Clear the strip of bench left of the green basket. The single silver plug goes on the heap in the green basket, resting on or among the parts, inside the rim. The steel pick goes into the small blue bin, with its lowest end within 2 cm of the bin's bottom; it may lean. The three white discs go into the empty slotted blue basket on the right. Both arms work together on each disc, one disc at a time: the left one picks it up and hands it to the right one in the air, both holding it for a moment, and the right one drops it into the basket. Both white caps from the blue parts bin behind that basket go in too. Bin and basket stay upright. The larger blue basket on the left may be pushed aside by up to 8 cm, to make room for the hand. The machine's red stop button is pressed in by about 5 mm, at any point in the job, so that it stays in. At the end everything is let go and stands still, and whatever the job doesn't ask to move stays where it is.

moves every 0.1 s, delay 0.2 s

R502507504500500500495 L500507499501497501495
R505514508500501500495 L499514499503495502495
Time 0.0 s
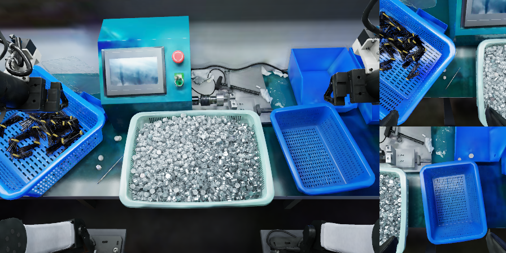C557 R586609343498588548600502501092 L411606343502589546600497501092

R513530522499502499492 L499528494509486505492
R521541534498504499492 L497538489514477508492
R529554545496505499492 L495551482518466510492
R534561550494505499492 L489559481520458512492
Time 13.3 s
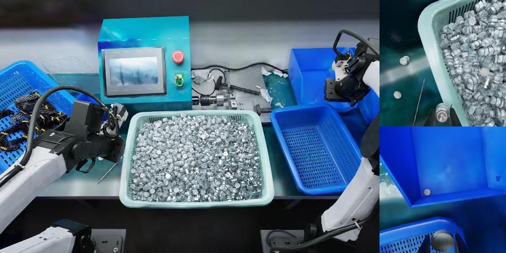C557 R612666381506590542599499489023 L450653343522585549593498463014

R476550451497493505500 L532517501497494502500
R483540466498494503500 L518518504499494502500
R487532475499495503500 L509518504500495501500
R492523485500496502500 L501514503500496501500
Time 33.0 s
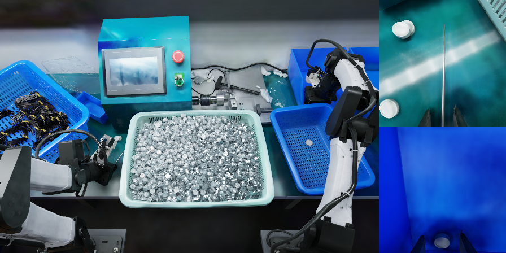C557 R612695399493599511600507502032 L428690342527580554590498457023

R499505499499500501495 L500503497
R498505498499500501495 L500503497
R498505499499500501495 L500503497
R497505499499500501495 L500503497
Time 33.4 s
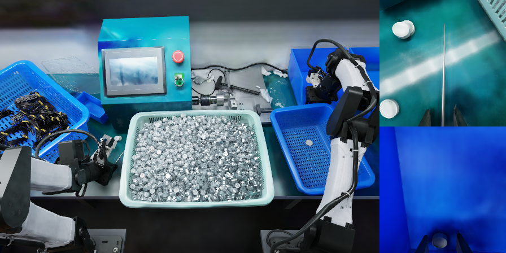C557 R613695399493599511600507502026 L428690342527580554590498457023

R497505499499500501495 L499503497
R498505498499500501495 L499503497
R498504498499500501495 L500503497
R498504498499500501495 L500503497
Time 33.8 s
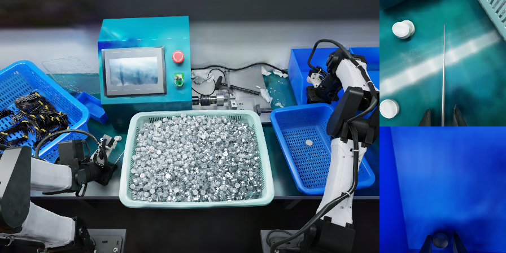C557 R614695399493599511600507502019 L428690342527580554590498457023

R498504498499500501495 L500503497
R497504498499500501495 L500503497
R497504498499500501495 L500503497
R498504498499500501495 L500503497
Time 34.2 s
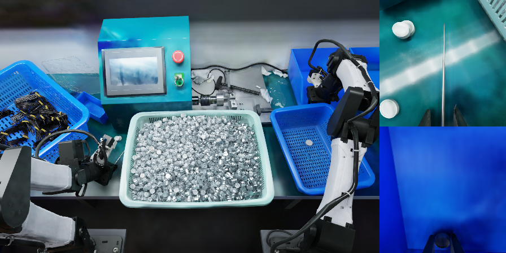C557 R614695399493599511600507502016 L428690342527580554590498457023

R497500498499500501508 L500503497
R498497499 L499503497
R498490500500500500500 L499503497
R499483503502500499500 L500503497
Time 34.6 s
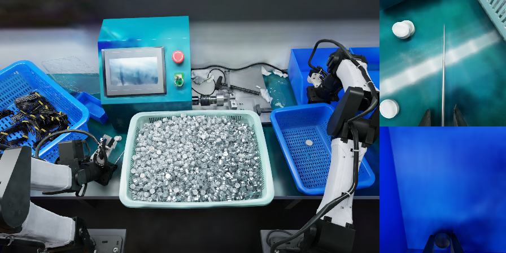C557 R614695399493599511600507502016 L428690342527580554590498457023

R500475506505500498500 L500503497
R501467509508500497500 L500503497
R501463509509500497500 L500503497
R501458510510500496500 L500503497
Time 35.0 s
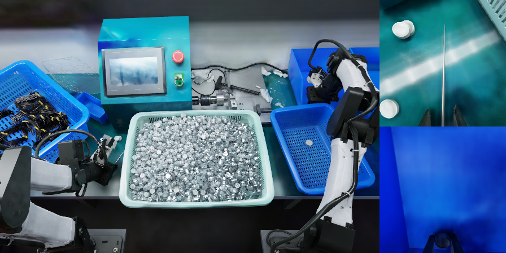C557 R613695399492599511600508502016 L428690342527580554590498457023

R503459510509500496500 L500503497
R504459511509500495500 L500503497
R505459511509500495500 L500503497
R505459511508500495500 L499503497
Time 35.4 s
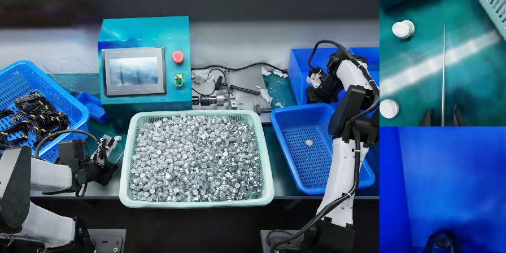C557 R612695399490599512600509502016 L428690342527580554590498457023

R505459511508500495500 L499503497
R505459511508500495500 L500503497
R505459511508500495500 L500503497
R506462510508500495500 L500503497
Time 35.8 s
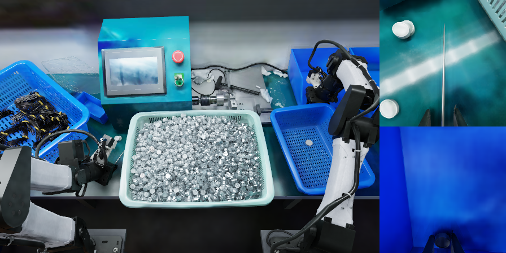C557 R612694399490599513600509502016 L428690342527580554590498457023

R507470508506501495500 L500503497
R506483505504501497500 L500503497
R504496502 L500503497
R503502501 L500503497
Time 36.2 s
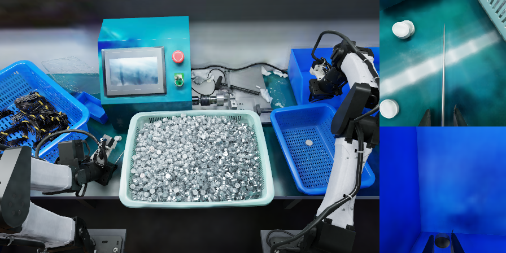C557 R613684401493598519600506503016 L428690342527580554590498457023

R502502501 L500503497
R502502501 L499503497
R502502501 L499503497
R501502500 L500503497
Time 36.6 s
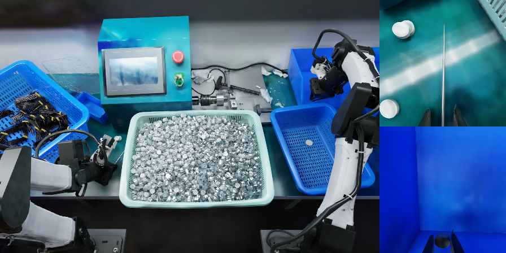C557 R613684402494598520600506503016 L428690342527580554590498457023

R501502500 L500503497
R500502500 L500503497
R500502500 L500503497
R500502500 L500503497
R500502500 L500503497
R500502500 L500503497
R500502500 L499503497
L499503497
R499494500 L500503497498500500495
R498486499501500500500 L500503497498500500495
R492468489507501499500 L500503498499500500495
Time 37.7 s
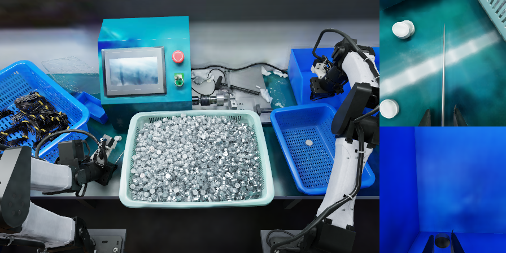C557 R613683402494598521600505503016 L428690342527580554590498457021

R485452478512502498500 L500502498499500500495
R478439460513502498500 L500503497498500500495
R472437451514502499500 L500502497498500500495
R468470439509502501500 L500502498499500500495
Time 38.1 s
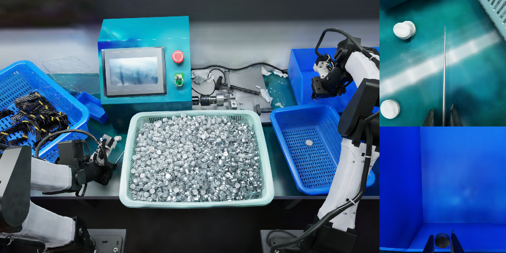C557 R611673398498595531600502501016 L428690343527580554590498457015

R466502431505501502500 L500502498499500500495
R464538428499501504500 L500502497499500500495
R463555430497501505500 L500502497499500500495
R467558441496501505500 L501502497499500500495
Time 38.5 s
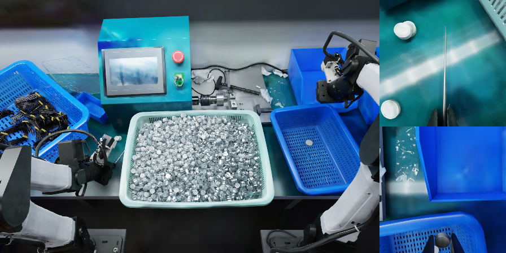C557 R603665379501590544600499499016 L427690343527580554591498458006

R471554449496501505500 L501502497
R479544462497500504500 L500502496
R483537470497500503500 L500502496
R487528479497500503500 L500502497499500500508
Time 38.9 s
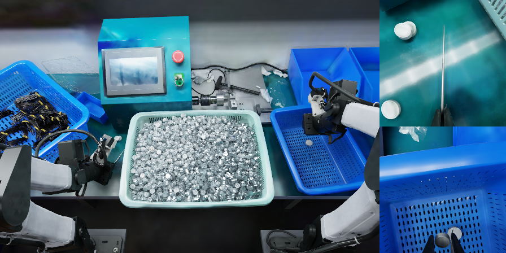C557 R595683364499590543600502498016 L427690343527580554591499458003

R489525483497500503500 L500502497
R492520486496500502500 L500502497
R492518485495499502500 L500502497
R492516485495499502515 L501495497
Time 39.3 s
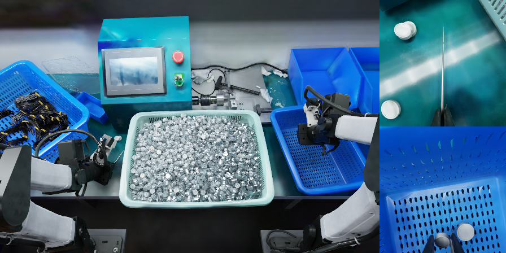C557 R594687362499589545600502497016 L427690343527580554591498458003

R493515486495499502515 L501488497
R493515486495499502508 L500481500
R493515486495499502500 L498474508503500502500
R495512489496499502500 L496475516507500502500
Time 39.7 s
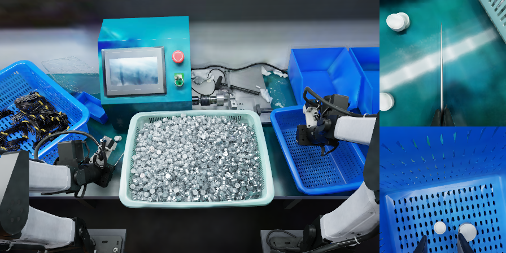C557 R593688361499590544600502497029 L429691338528583548590494458003

R497507494 L495475525510500503500
R498503498 L494476529512500503500
R498501499 L494476530512500503500
L494476530512500503500
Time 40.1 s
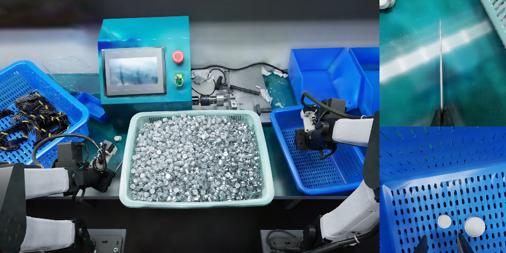C557 R592691359498591541600503497029 L429691334529585543590490458003

L494476530513500503500
L495480525511500503500
L497487515507500502500
L498494507
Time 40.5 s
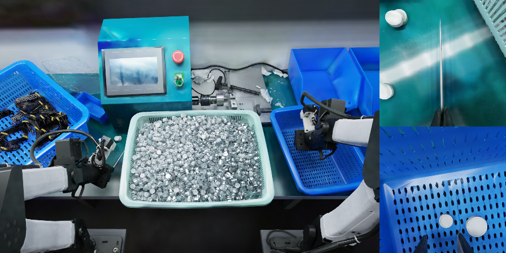C557 R592691358497591541600504498029 L428686340527582550591496458003

L499497504
L500498503
hold
hold
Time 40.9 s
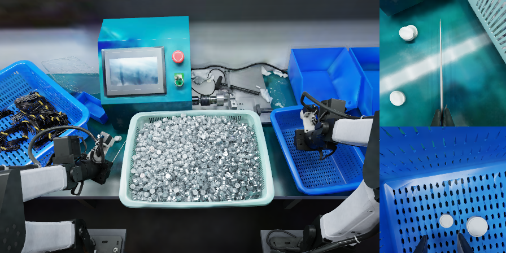C557 R592691358497591541600504498029 L428685341527581552591497458003

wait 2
R499493499501499500500 L499493500500498499500
R497486499501499501500 L498486501499496499500
R489465497504495505500 L493468502498487497500
R482444499509491509500 L489453503498479495500
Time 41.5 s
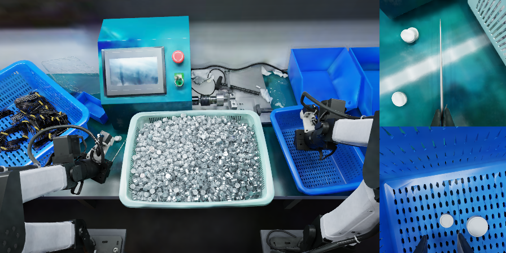C557 R591691357496592539600505498029 L428683341526581552591498458003

R470425502516486513507 L484440508499470492500
R460418504520483516507 L480435511498465490500
R445423504521481519500 L478440521494462488500
R433430502521480520500 L476445530491460487500
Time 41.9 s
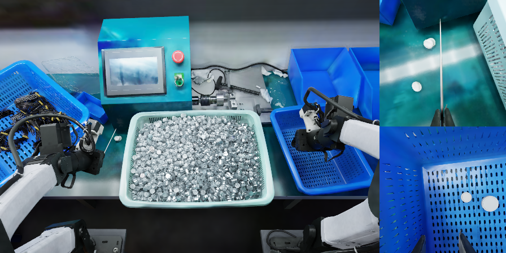C557 R582676352480589541598518508036 L423664342519581555597492479003

R422443497519479520500 L476460545487462487500
R417455491516481520500 L476475554484464488500
R416466485511483521500 L477490560481465488500
R417472481508485521500 L477497561480465489500
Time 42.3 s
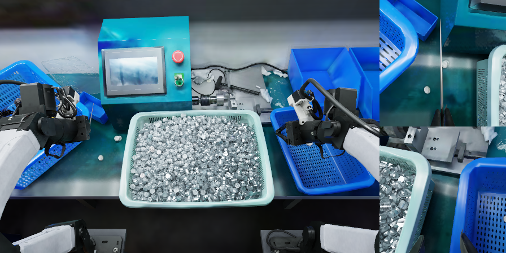C557 R557657352454572552588530537036 L416646356510585551597480515003

R419473481506487520500 L477506563480464489500
R421474480505488519500 L477513564480462490500
R423476481504489519500 L478522558480462491500
R425478482504489518500 L479529552480463492500
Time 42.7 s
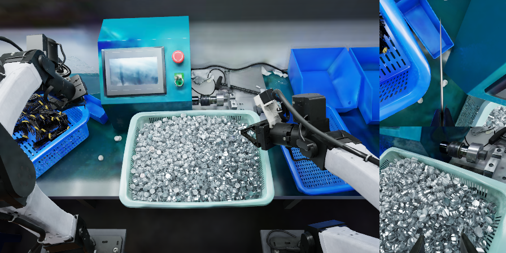C557 R527649347430554547570539559036 L409645377507594533584477549003

R427482485503489517500 L483533539484469494500
R428488487502489515500 L486535530489474496500
R429490489502490514500 L490535515491482497500
R429489491503489514500 L492535508493487498500
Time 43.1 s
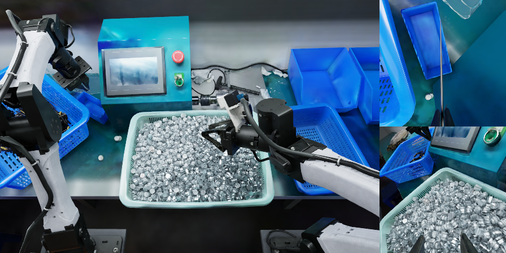C557 R497639340412532535547544577036 L405653392507598518564482574003

R437485500504492513500 L494538502492492498500
R444481506504495511500 L496541501491495497500
R460482510503499508500 L498545501491496496500
R472483512502502506500 L499546500491497496500
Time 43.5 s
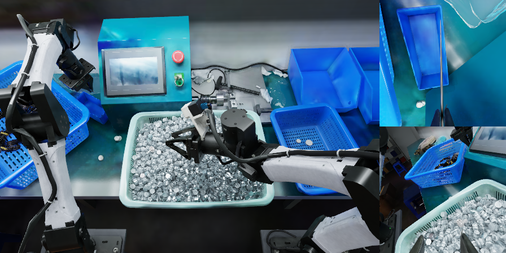C557 R475640335404520522529546584036 L405660395507599515558484580003

R485484513502504504500 L500538499492497496500
R492483512502504504500 L500531499493498496500
R495483511503503504500 L499521498495498497500
R495483510503503504500 L499517496495498497500
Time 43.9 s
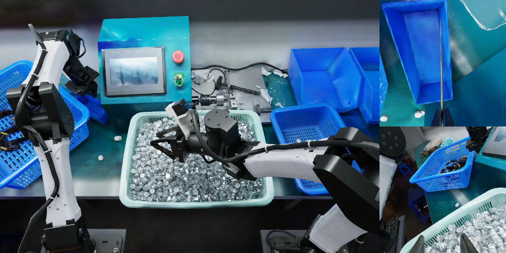C557 R469640335404518520527547584036 L405669396508599510558487581003

R496484510503503503500 L499515495495497497500
R496484510503503503500 L499515494495497498500
R497487508502503502500 L499516494495498498514
R499493505 L499517493495498498511
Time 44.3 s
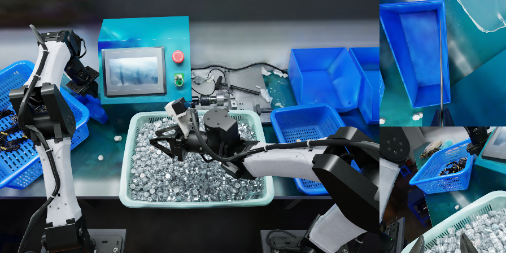C557 R468638336404516522527546585036 L405669397509599510558487580003

R500496503 L499516494495498498500
R500498501 L498513494496498498500
L498509495497498499500
L498504496
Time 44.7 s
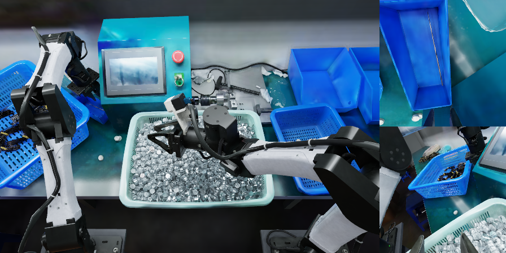C557 R467636338404515524528546585036 L405673396510599508557488581015

L500502497
L500501498
hold
hold
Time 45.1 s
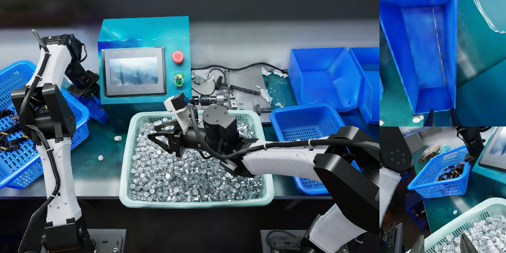C557 R467636338404515524528546584036 L405674395510599506556489582015

hold
R500498499
L500498500
L500498500
L500497501
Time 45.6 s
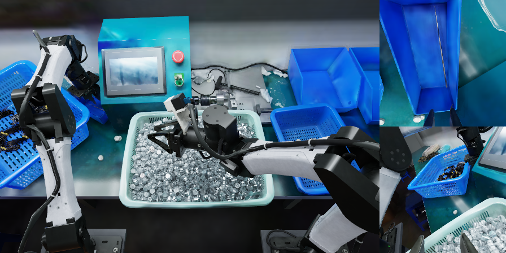C557 R467636338404515524528546584036 L405674395511599505556490582015

L500495503
L500495502
L500495502
L500495502
L500496502
L500496502
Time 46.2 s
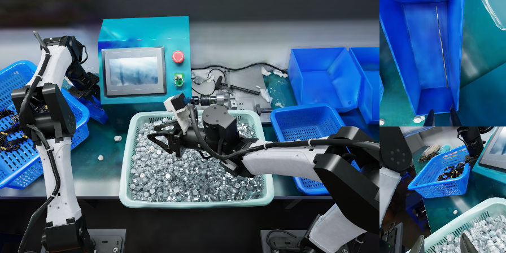C557 R467636338404515524528546584036 L405675394511599505556490582015

L500496502
L500496502
L500496502
L500496502
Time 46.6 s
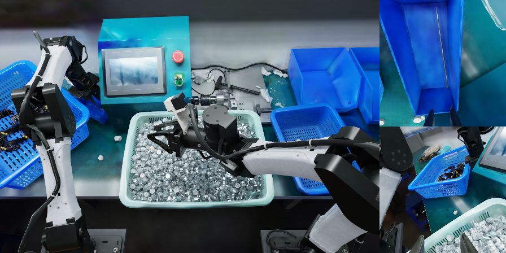C557 R467636338404515524528546584036 L405675394511599505556490582015

L499488500
L498479499
L496458496505505502500
L494443494509509504500
L496435487515516507523
L498433482519521509523
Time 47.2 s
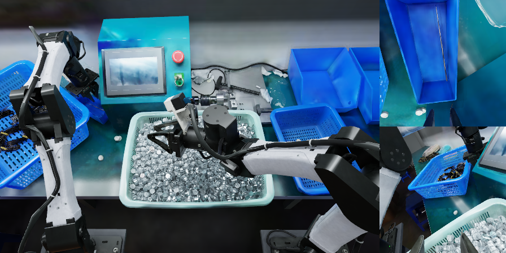C557 R467636338404515524528546584036 L405666394510599507558488581015

L505457458517526512511
L512484440513528513500
L519512422509531515500
L523524417509533516500
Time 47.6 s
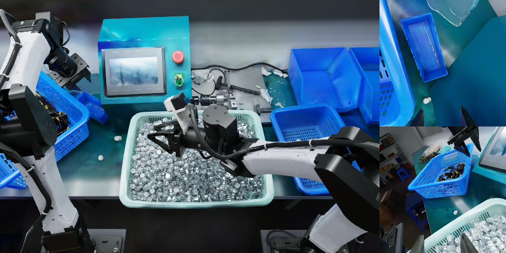C557 R467636338404515524528546584036 L405645386505595532574475562037

L522536423510535517500
L517543432511535517500
L508564446511536517500
L503581454511537518500
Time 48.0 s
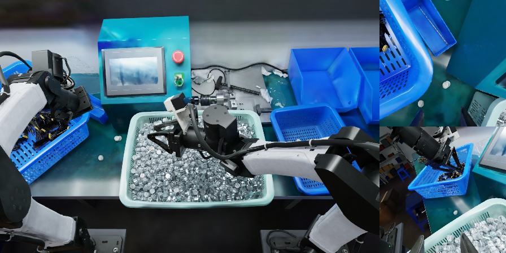C557 R467636338404515524528546584036 L413651363503587550593479531037

L501584462507533515500
L501578465503529512500
L504557475500522508500
L507548478496517504500
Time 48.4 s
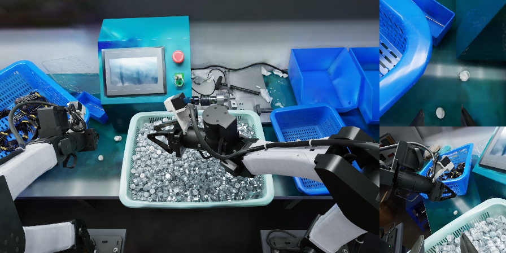C557 R467636338404515524528546584036 L412670355504576565600495500037

L508531483495511502500
L507521486495507500500
L506516488496504499500
L505515489496503499500
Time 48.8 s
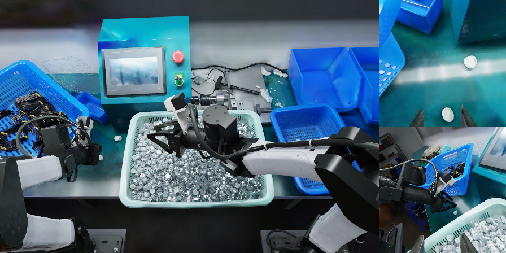C557 R467636338404515524528546584036 L413678353508576565599499489037

L505516488495503498500
L505517487495502498500
L504513490496502499500
L502507494
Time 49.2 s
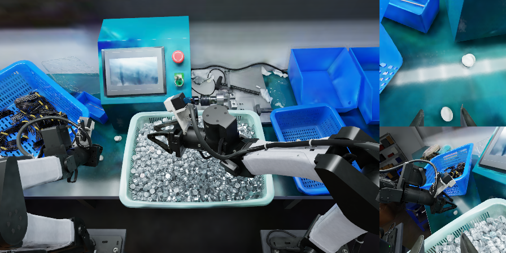C557 R467636338404515524528546584036 L414680351510577563599499487037

L501502498
hold
hold
hold
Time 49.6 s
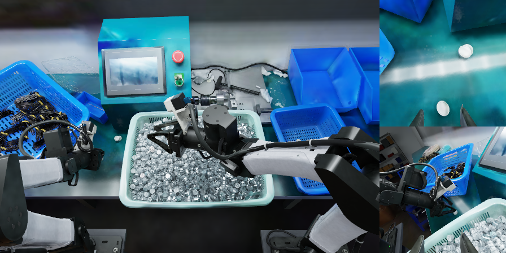C557 R467636338404515524528546584036 L414682350511578562599498485037

hold
L500507500
L501513500
L502519498
L502521497
L502516498
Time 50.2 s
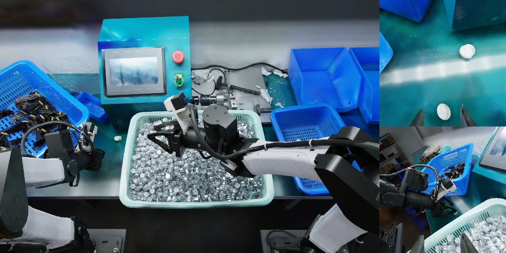C557 R467636338404515524528546584036 L414685350510577563599499485037

L502512497
L501508499
L501507500
L502505499
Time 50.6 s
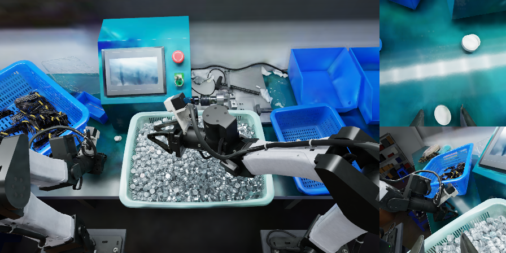C557 R467636338404515524528546584036 L414690350511578562599498485037

L501503499
L502503498
L502503498
L502503498
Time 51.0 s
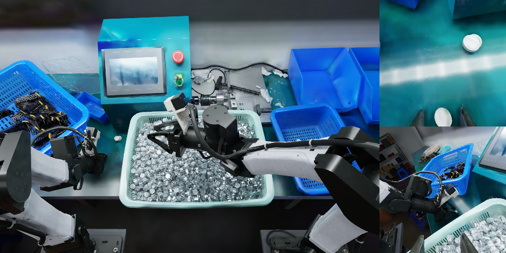C557 R467636338404515524528546584036 L414690350511577563599498485037

L502503498
L501503498
L500503498
L500502498
L499502498
L499502498
L500502498
L500502498
L500502498499499500495
L500502498499500499495
L501502498499500499492
L501502498499500500492
L500502498499500500492
L501502498499500500492
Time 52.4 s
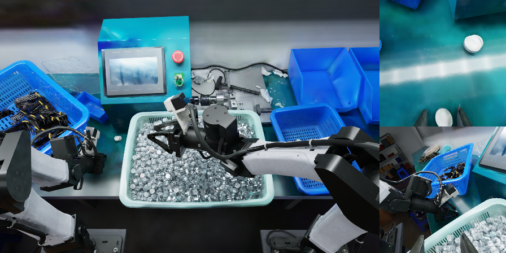C557 R467636338404515524528546584036 L414690351510577563599499486027

L501502498499500499492
L501502498499500499492
L502502497499500499492
L502502498499501499492
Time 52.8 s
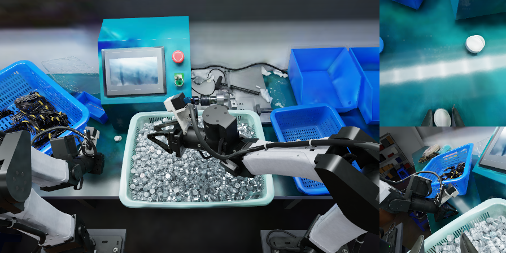C557 R467636338404515524528546584036 L414690351509577563599499487017

L502502497499501499495
L502502498499501499495
L502493498499501499506
L502483498
